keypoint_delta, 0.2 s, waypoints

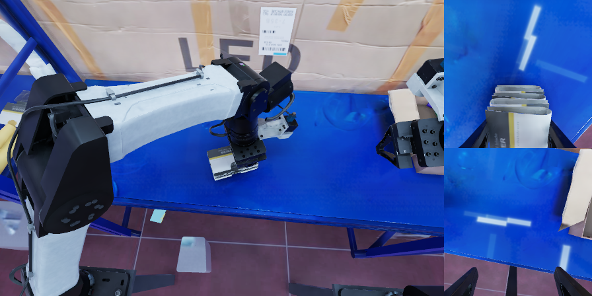R 304 359 190, -3 93 38, 100 0 10, 85. L 39 505 257, 8 100 5, 27 2 -96, 61. Camera 559, -3 88 47, 100 3 0

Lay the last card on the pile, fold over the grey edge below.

R500495501490495507499498511 L500496500503499515511501483
